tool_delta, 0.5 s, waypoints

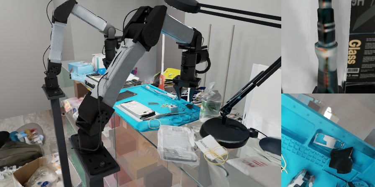R 184 324 821, -1 100 2, 88 2 -47, 44. L -168 316 1189, 1 100 -1, 52 -1 -85, 21. Camera 371, 0 34 94, 100 0 0

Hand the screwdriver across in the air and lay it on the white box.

R503514498497501500501 L499495512501497498479
